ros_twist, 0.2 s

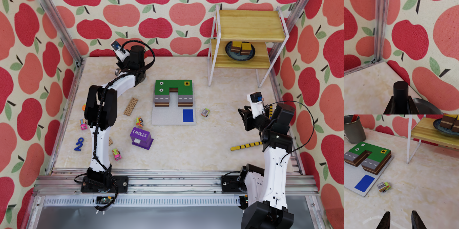R 260 -287 215, 80 37 -47, 41 -91 0, 27. L 593 277 206, 72 67 -17, 69 -69 23, 16. Camera -177 -2 968, 48 1 -87, 0 -100 -1

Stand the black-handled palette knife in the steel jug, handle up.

right_twist: {linear: {x: 0.000, y: 0.000, z: 0.000}, angular: {x: 0.00, y: 0.00, z: 0.00}}
right_gripper: {position: 0.028}
left_twist: {linear: {x: 0.000, y: -0.006, z: -0.009}, angular: {x: -0.01, y: 0.03, z: -0.01}}
left_gripper: {position: 0.000}
